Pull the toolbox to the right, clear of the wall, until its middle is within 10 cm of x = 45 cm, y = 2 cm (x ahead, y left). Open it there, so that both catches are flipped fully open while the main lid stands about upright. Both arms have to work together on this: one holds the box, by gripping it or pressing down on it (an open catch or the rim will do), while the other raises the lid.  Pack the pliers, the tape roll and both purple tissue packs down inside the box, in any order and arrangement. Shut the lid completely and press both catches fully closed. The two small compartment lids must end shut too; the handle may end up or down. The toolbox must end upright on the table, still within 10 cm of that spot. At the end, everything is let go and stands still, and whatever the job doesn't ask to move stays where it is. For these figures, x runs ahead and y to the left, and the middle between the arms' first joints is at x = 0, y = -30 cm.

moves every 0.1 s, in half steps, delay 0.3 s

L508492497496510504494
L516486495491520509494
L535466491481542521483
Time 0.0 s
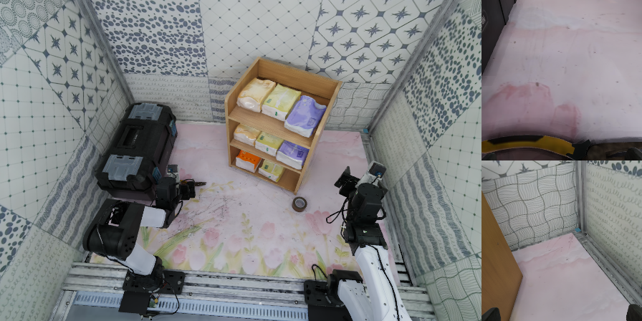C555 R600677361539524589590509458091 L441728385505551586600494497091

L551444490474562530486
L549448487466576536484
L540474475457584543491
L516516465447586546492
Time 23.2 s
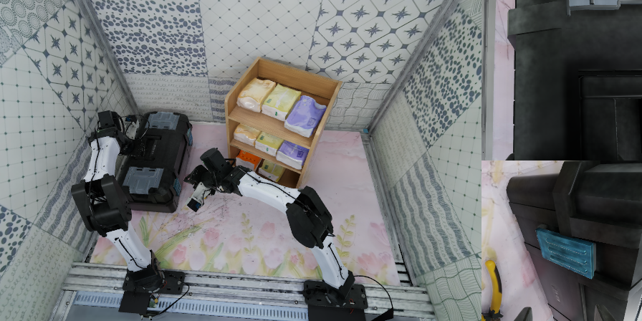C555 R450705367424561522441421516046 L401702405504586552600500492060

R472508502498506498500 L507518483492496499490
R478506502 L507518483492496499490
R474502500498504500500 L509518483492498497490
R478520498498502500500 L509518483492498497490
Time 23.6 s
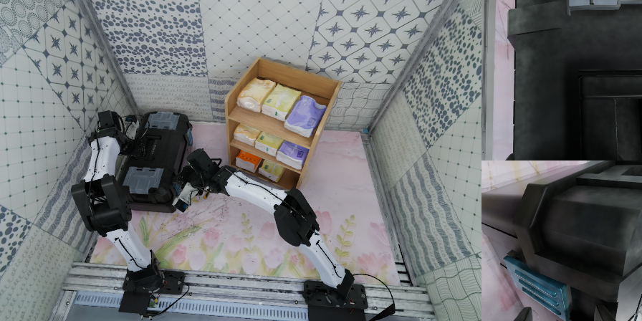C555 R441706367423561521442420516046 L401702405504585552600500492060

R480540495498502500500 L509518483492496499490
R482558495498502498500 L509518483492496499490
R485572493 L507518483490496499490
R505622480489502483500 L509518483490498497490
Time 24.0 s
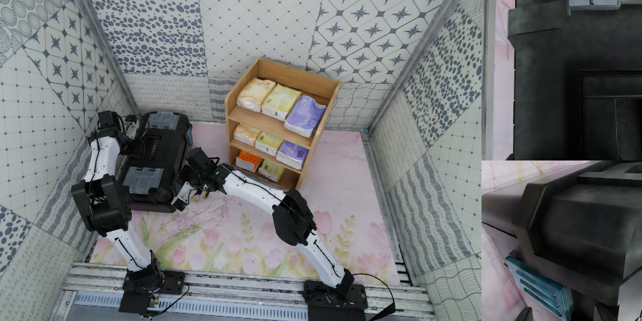C555 R441706367426563521439423518045 L401702405504585552600500492060

R524664468480502469500 L509518483490498497490
R547690461471504456500 L511518483490498497490
R571732451464506442500 L509518483490496497490
R598742463461512437500 L509518483490496497490
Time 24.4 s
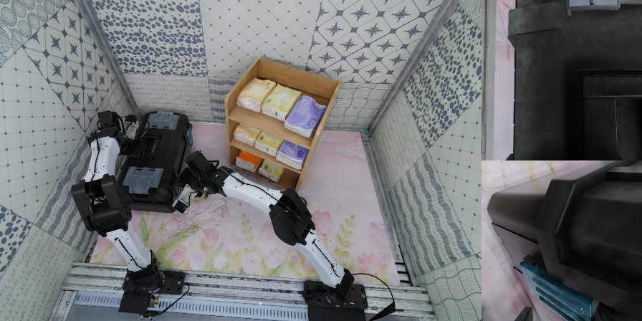C555 R441711367427565521438424519045 L401702405504585552600500492060

R621750475461518431500 L509518483490496497490
R617742478461518433500 L509518483490496497490
R613730480463518432500 L509518483490496497490
R591656486475514454500 L509518483490496497490
R572586491484510473500 L509518483490496497490
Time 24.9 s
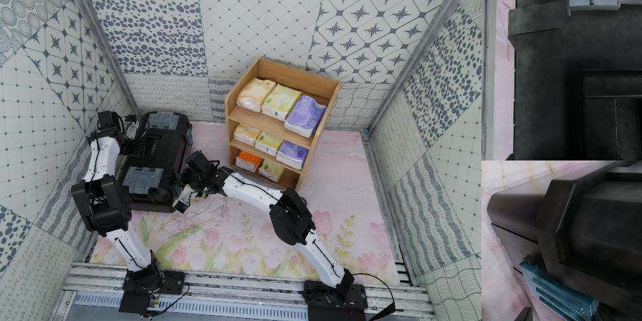C555 R441711367426564521439423519045 L401702405504585552600500492060

R558516492495506490500 L509518483490496497490
R546450493502502502500 L509518483490496497490
R528452496 L509518483490496497490
R502456500 L509518483490496497490
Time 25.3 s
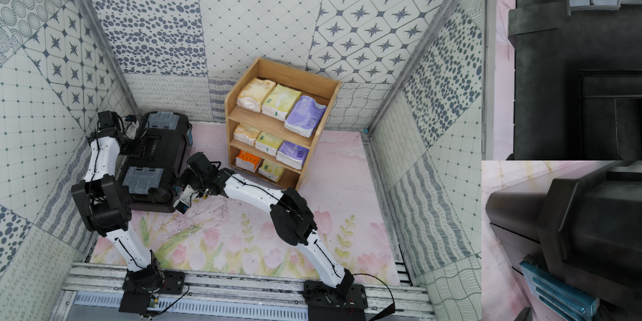C555 R443711367425562522441422518045 L401702405504585552600500492060

R486460505 L509518483490496497490
R481464509 L509518483490496497490
R474490502500502502500 L509518483490496497490
R474518496498500498500 L509518483490496497490
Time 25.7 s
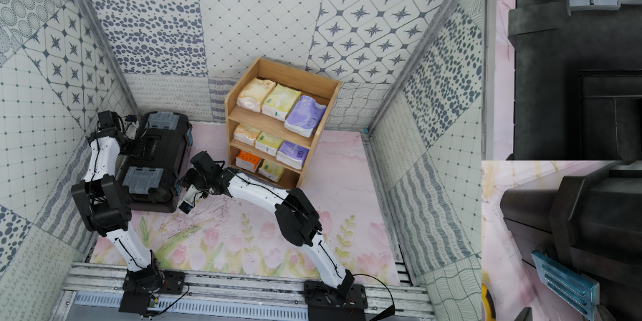C555 R445707367425562522440422518045 L401702405504585552600500492060

R474530494496500496500 L505514488492496499514
R476524496 L503510492494496498500
R478522496 L500504496496498498518
R480528495 L498500500498500500507
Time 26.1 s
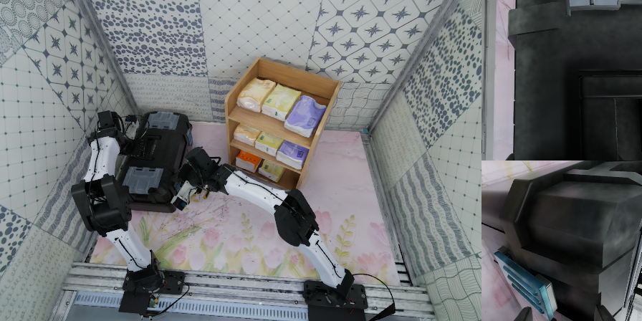C555 R441704368424561522441421517045 L401702405504585552600500493061

R487542493498502500500 L498480496
R495554492 L497462492
R503568492496502496500 L497430490
R510572493496504494500 L499408490
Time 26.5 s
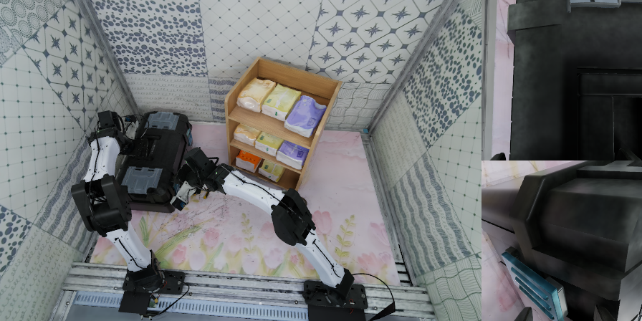C555 R440706368425562522441421517045 L401702405504586551600499494079

R518562501498508502500 L541416507505500512485
R532576500498514502500 L582440522505502520485
R546592499496520504500 L623464537504502528475
R558606500494526504500 L630464551508498533482
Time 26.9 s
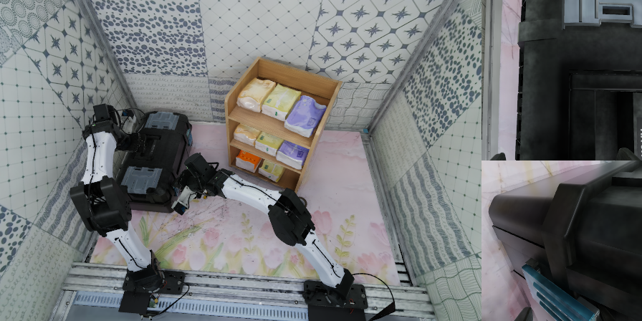C555 R440712367424562522441421517045 L401692404503586551600500494075

R566620497490528501500 L617462562513492539477
R570632495488528497500 L605476569513486541485
R566644493485528491500 L597508565509482549489
R566654491483528487500 L592526560506482560500
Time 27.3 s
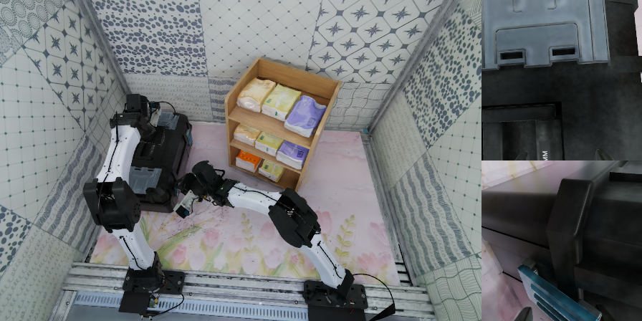C555 R441713367416545531457411512045 L428686411497585553598513485041

R566660491479526481500 L574540555506482560500
R561664490479526479500 L556542554506482558500
R551646488478520477500 L510538551507482544500
R537606491483514483500 L482532551508482530500
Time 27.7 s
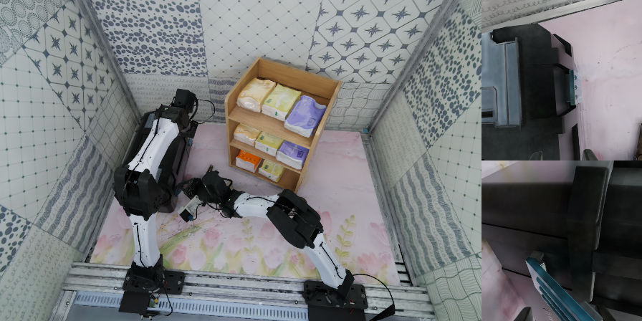C555 R445717367414534539468406511046 L451692422477581555592537484030

R533588492481512481500 L461520541509484519500
R535592489481510479500 L462510537511488513500
R535592489480510477500 L470498526511490509500
R535592489482510477500 L476490524510492505500
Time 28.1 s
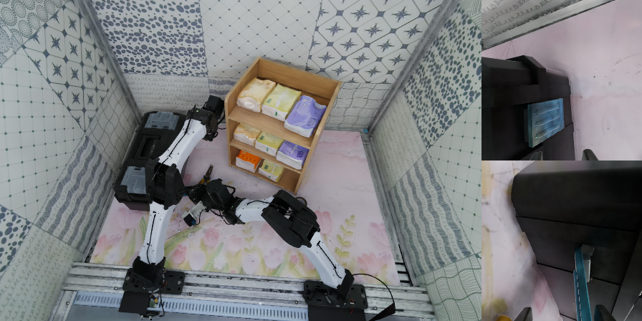C555 R447724367416535542468407515046 L457702429463576553585551486030

R535592489482510477500 L479488519508494505500
R535592489482508477500 L481486519508494503500
R535592489480508477500 L481488515508494503500
R535592489480508477500 L479490514506494506500
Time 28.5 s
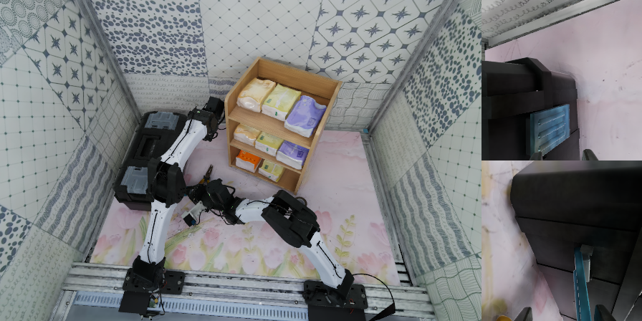C555 R447724367417535542468407515046 L455703430460575553584553488030

R535592489480508477500 L479492512506494506500
R535592489480508477500 L479492512506494506500
R535592489480508477500 L479492512506494506500
R535588489482508479500 L479494512506494504500
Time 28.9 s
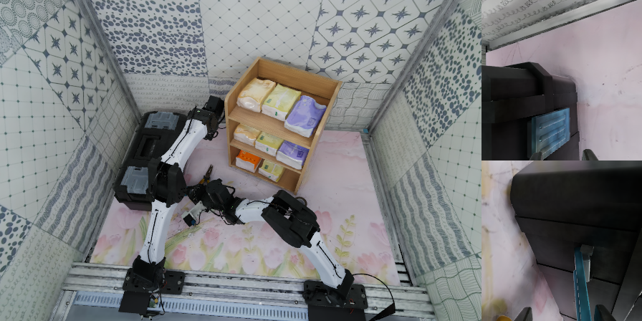C555 R447724367417535542468407515046 L455703431460574554584553489030

R535588489482508479500 L479494512506494504500
R535586489482508477500 L481494509504496504500
R535586489482506477500 L485496509504496504500
R535586489482506475500 L486496507504496504500
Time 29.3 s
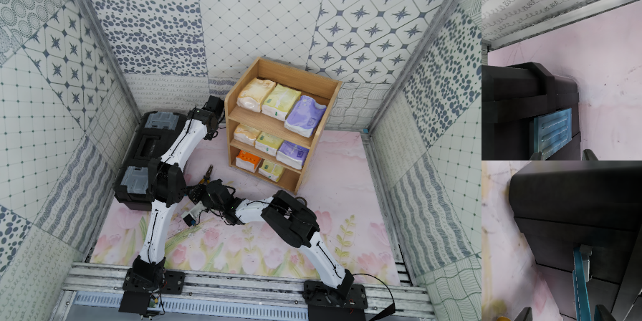C555 R447724367416534543469406515046 L455703431460574554584553490030

R535586489482506475500 L488496507
R535586489482506475500 L488496507
R535586489482506475500 L488496507
R535586489482506475500 L488496507
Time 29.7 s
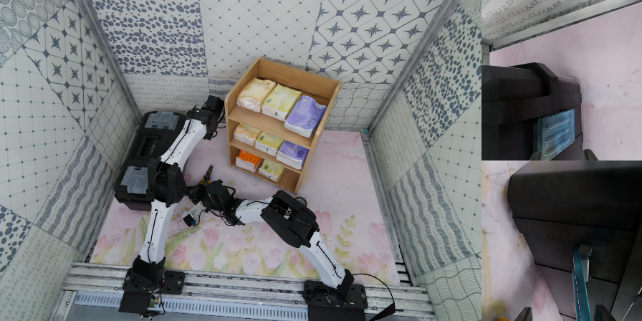C555 R447724367416534543470406515046 L454702431459573554584554490030

R535586489482506475500 L488496507
R535586489482506475500 L490498507
R535586489482506475500 L490498507
R535586489482506475500 L490498507
R535586489482506475500 L490498507
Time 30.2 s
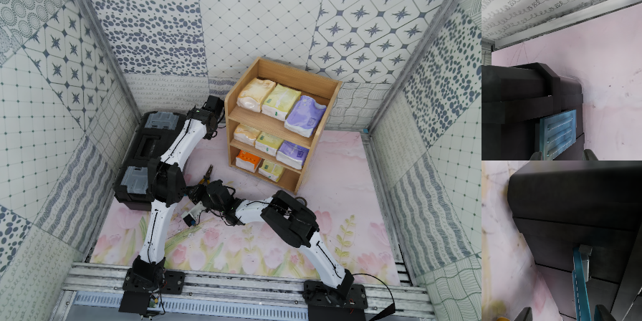C555 R447724367416534543470406515046 L454702431459573554583554491030

R535586489482506475500 L490498507
R535586489482506475500 L490498507
R535586489482506475500 L480500505502498506500
R535586489482506475500 L470500504503496508500
R535586489482506475500 L460502503503496512500
R535586489482506475500 L456492501503496514500
R535586489482506475500 L458478503507498514500
R535586489482506475500 L462460503511498511500
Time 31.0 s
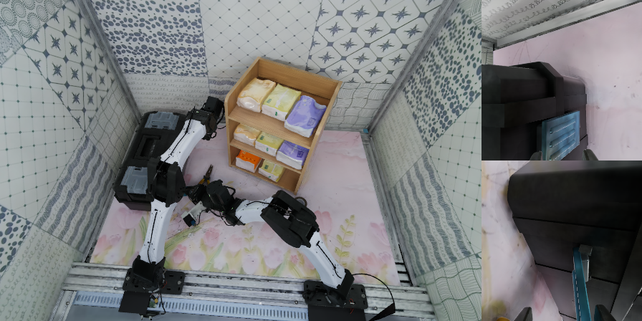C555 R447724367416534543470406515046 L452704432456572553582556491030

R535586489482506475500 L474468502511500507500
R535586489482506475500 L480476499508498503500
R535586489482506475500 L480492497504498504500
R535586489482506475500 L479508493
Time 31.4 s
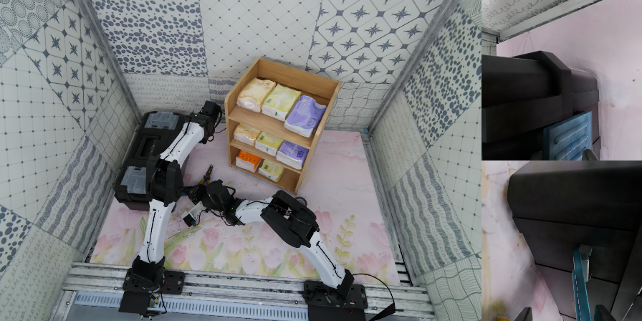C555 R447724367416534543470406515046 L447709432452571552579561490030

R535586489482506475500 L481520491498498504500
R535586489482506475500 L481530489
R535586489482506475500 L484562479482500501500
R535586489482506475500 L490594467470504500500
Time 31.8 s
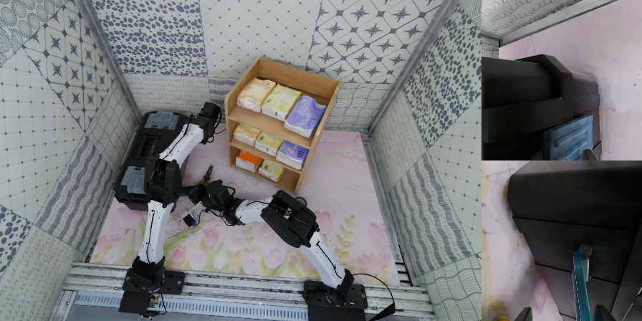C555 R447724367416534543470406515046 L447709432452569555579561493030

R535586489482506475500 L499624454456508497500
R535586489482506475500 L506652439446510496500
R535586489482506475500 L550654436445518482500
R535586489482506475500 L596656433444528468500
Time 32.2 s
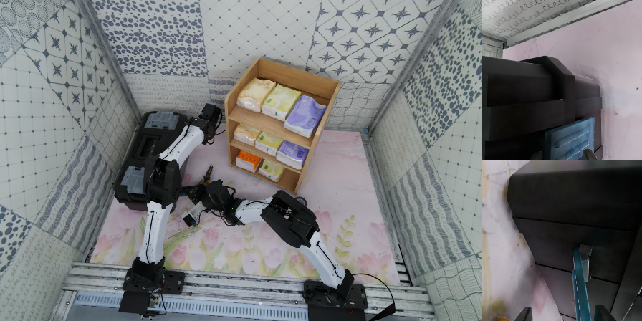C555 R447724367416534543470406515046 L447709432451566556578563494030

R535586489482506475500 L596650433445528462500
R535586489482506475500 L592646435445526458500
R535586489482506475500 L596642435445526454500
R535586489482506475500 L596640435446526450500
R535586489482506475500 L585590452459518453500
R535586489482506475500 L570542471473508456500
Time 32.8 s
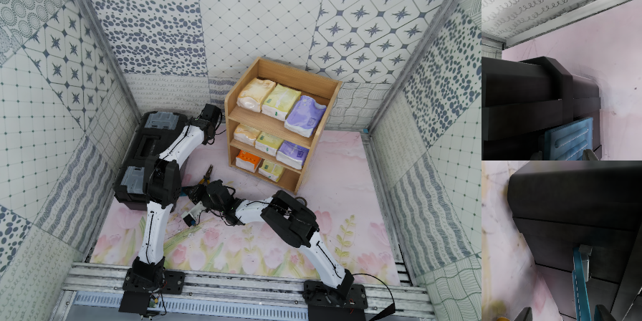C555 R447724367416534543470406515046 L448709432452567556579562493030

R535586489482506475500 L551496484485500463500
R535586489482506475500 L526452496498490474500
R535586489482506475500 L498448496504490494500
R535586489482506475500 L480458495505494510500
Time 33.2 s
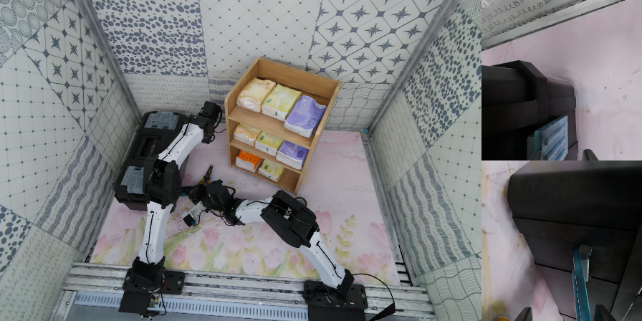C555 R447724367416534543470406515046 L455710432467577554588546488030

R535586489482506475500 L471488488497496520500
R535586489482506475500 L467492488498498524500
R535586489482506475500 L462494497500498522500
R535586489482506475500 L456502503499498520500
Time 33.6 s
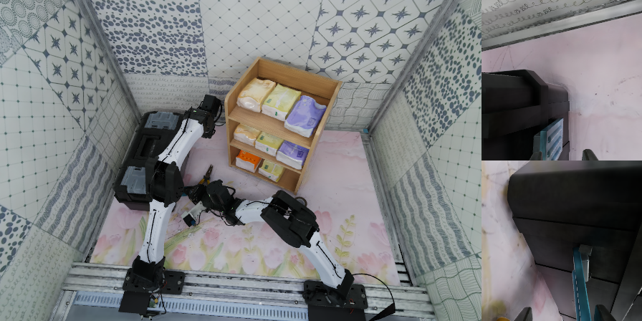C555 R447724367416534543470406515046 L454704433465576555588546492030

R535586489482506475500 L457496509503498516500
R535586489482506475500 L455492515505498514500
R535586489482506475500 L475504512505500510505
R535586489482506475500 L495512510504502504505
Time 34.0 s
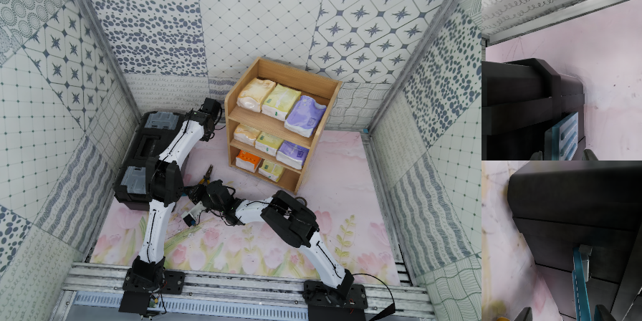C555 R447724367416534543470406515046 L449707432457574553584554492030

R535586489482506475500 L500526506502500502510
R535586489482506475500 L504532504502500500507
R535586489482506475500 L522534496501502492508
R535586489482506475500 L539532489499502484505
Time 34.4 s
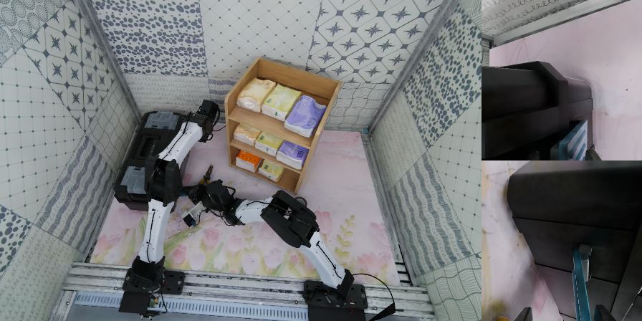C555 R447724367416534543470406515046 L448710434457573554583556491037

R535586489482506475500 L561520482498504474506
R535586489482506475500 L580516474497508464500
R535586489482506475500 L588526468493510460500
R535586489482506475500 L598536461489514457500
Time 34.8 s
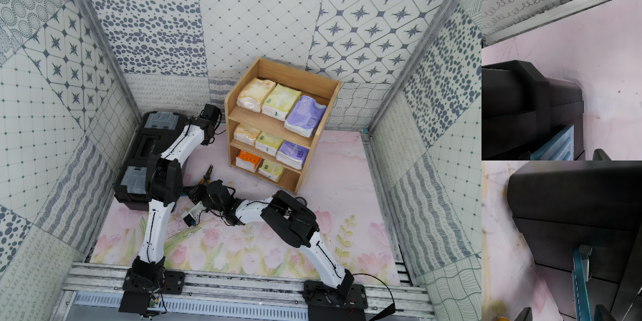C555 R447724367416534543470406515046 L450714434457572554584554493047

R535586489482506475500 L595552457485514459500
R535586489482506475500 L593568453479516461500
R535586489482506475500 L573574459478512467500
R535586489482506475500 L550562468480508473500
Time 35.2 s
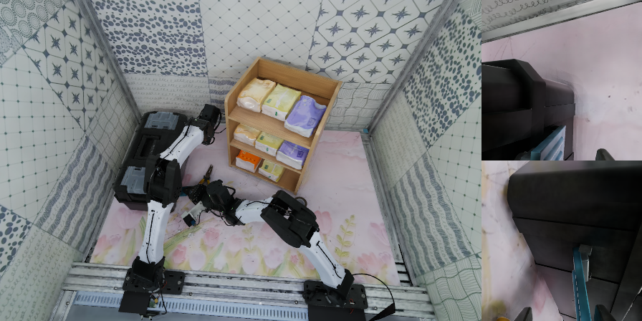C555 R447724367416534543470406515046 L454715433465575556589545495049

R535586489482506475500 L538562473482506479500
R535586489482506475500 L532572472481506481500
R535586489482506475500 L532568472481506483500
R535586489482506475500 L528558474481506485500
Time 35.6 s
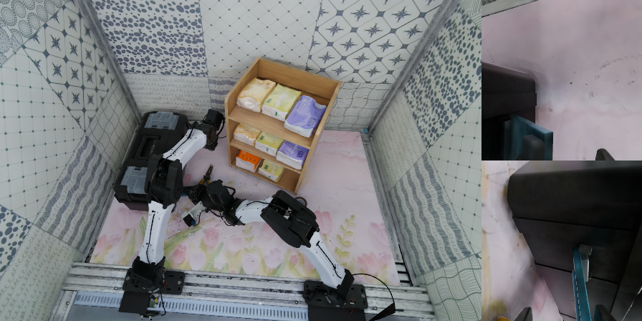C555 R447724367416534543470406515046 L458721430472580553592538492049

R535586489482506475500 L526554474481506487500
R535586489482506475500 L526554474481506487500
R535586489482506475500 L526554474481506487500
R535586489482506475500 L526554474481506487500
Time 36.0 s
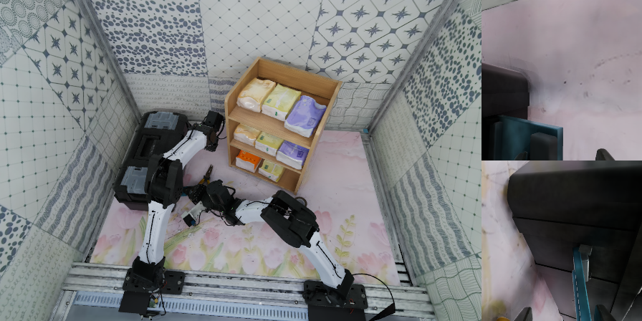C555 R447724367416534543470406515046 L459723430473581552593536492049

R535586489482506475500 L526554474481506487500
R535586489482506475500 L526554474481506487500
R537594487480506473500 L524518476487506487505
R539600487480506471500 L523484480491506489505
R543608485478506469500 L510446469500506494500
R545614485476506468500 L495408458508504501500
R549620483476506466500 L469412424514506521479
R551626480473506464500 L447418401523508538479
R552634476473506462500 L446452412521510549467
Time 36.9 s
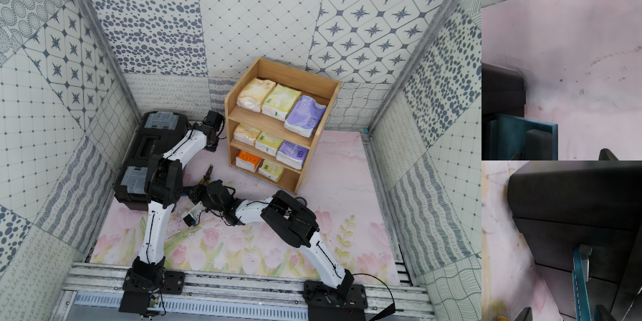C555 R447724367416534543470406515046 L459723428475582551593535490054

R554640474471506460500 L454474443522508551478
R558648474471506458500 L469494488521506545483
R562654472469508456500 L474508502519504541494
R562654472469508456500 L475502510519502541492
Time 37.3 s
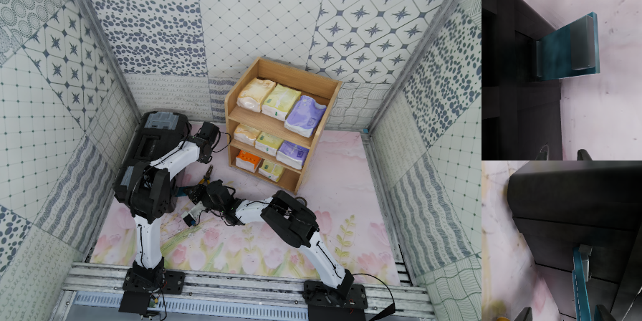C555 R447724367416534543470406515046 L450718410461574555584553488012

R560652472469506456500 L475500514517500543500
R560650474469508458500 L471500512513500545500
R560650474469506458500 L467498508509500549500
R560652472469506456500 L474492504507498540500
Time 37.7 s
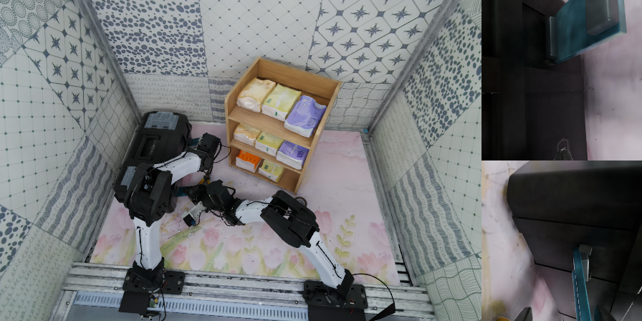C555 R447724367416533543470406515046 L445721410448561559571570490000

R560650474469506456500 L482484503508498528500
R560652470469506456500 L486484501507496518500
R560654470469506456500 L486484499505496514500
R560652470469506456500 L486486499505496512500
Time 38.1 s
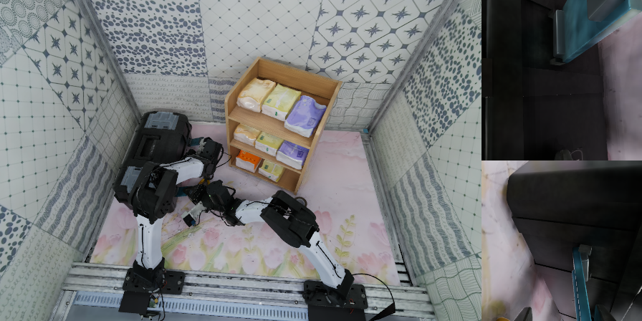C555 R447724367416533543470406514046 L442723410439550561557581491000

R560650472469506456500 L486488497505496510500
R560652472469506456500 L486488497505494510500
R560652472469506456500 L486490497503494508500
R560652472469506456500 L486490495503494508500
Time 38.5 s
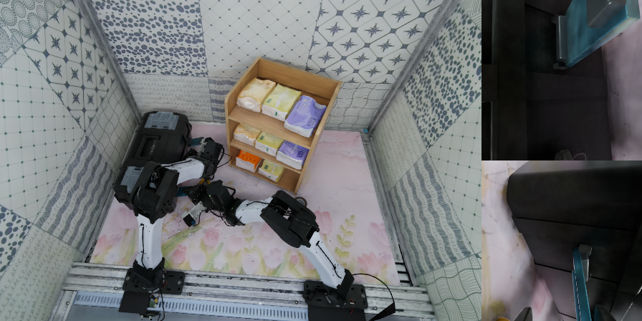C555 R447724367416533543470406514046 L442722411438548562555583491000

R560652472469506456500 L486488495503494508500
R560652472469506456500 L486490495503494508500
R560652472469506456500 L486490495503494508500
R560652472469506456500 L486490495503494508500
R560652472469506456500 L486490495503494508500
R560652472469506456500 L486490495503494508500
R560654470469506456500 L486490495503494508500
R560652470469506456500 L486490497503494508500
R560652472469506456500 L486492497502496506500
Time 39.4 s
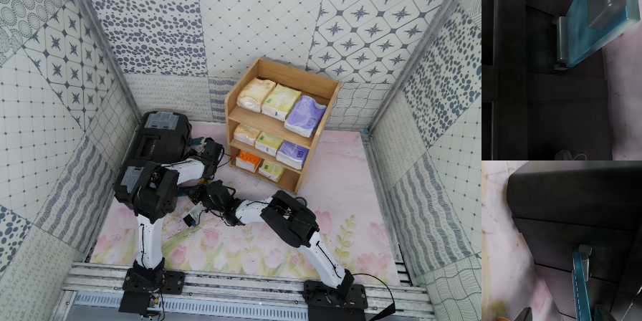C555 R447724367416533543470406514046 L442722411438548563555583491000

R560652472469506456500 L488494497500496506500
R560652472469506456500 L488494497500496504500
R560652472469506456500 L488494497500496504500
R560652472469506456500 L488494497500496504500
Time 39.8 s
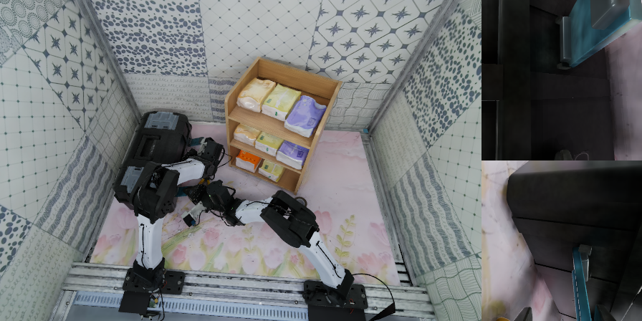C555 R447724367416533543470406514046 L442722411437546563554584492000

R560652472469506456500 L488494497
R560654470469506456500 L488494497500496504500
R560652472469506456500 L488494497
R560652472469506456500 L488494497
R560652472469506456500 L492474501504496504500
R560652472469506456500 L496456504508498501500
R560652472469506456500 L494442506510496501500
R560652472469506456500 L493432509512496501500
R560654470469506456500 L491418509512496501500
R560652470469506456500 L486406507512494499500
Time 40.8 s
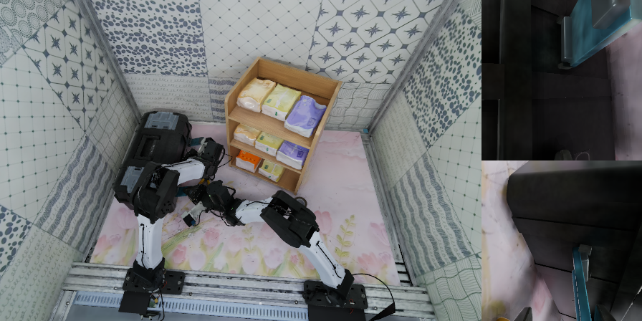C555 R447724367416533543470406514046 L442722411437546563554584492000

R560652472469506456500 L484398507512496497500
R560652472469506456500 L480394505510496497500
R560650472469506456500 L474376504511498487500
R560652472469506456500 L466360502511500479500
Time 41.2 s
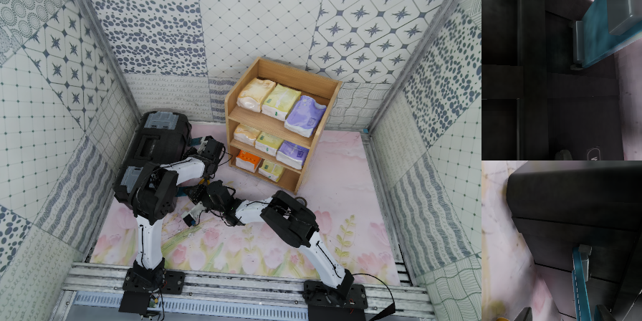C555 R447724367416533543470406514046 L442717411436545562552585492000

R560652472469506456500 L454352501514504469500
R560652472469506456500 L446356500514508465500
R560652470469506456500 L438370498516512465500
R560652470469506456500 L434386499516516465500
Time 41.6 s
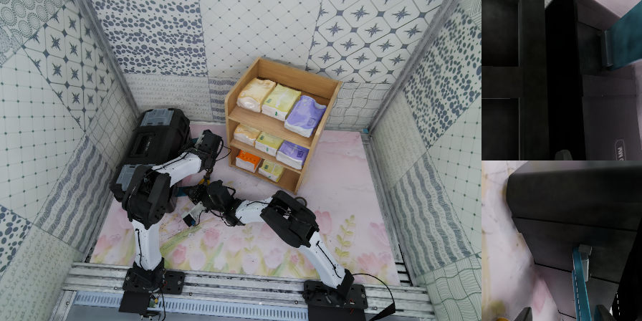C555 R447724367416533543470406514046 L441704411440548564557582493000

R560652472469506456500 L432402499516520467500
R560650472469506456500 L442414502518524467500
R560650472469506456500 L450426504520528467500
R560652472469506456500 L457432511524530466500
